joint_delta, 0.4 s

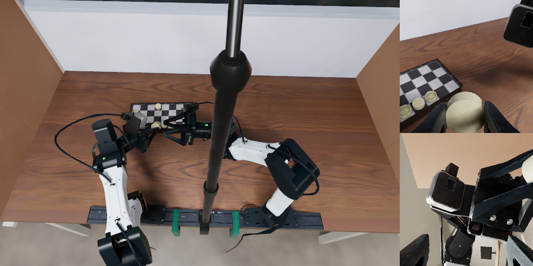R joints 44 94 47 58 -49 105, 222 137 318, -6 99 13, -11 12 -99, 57. L joints 22 45 35 -26 56 21, 253 198 268, 73 -61 -32, -60 -79 13, 29. Camera -196 21 996, 51 1 -86, 3 -100 1

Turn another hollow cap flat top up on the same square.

R500500500500500500501 L451692595496384605495
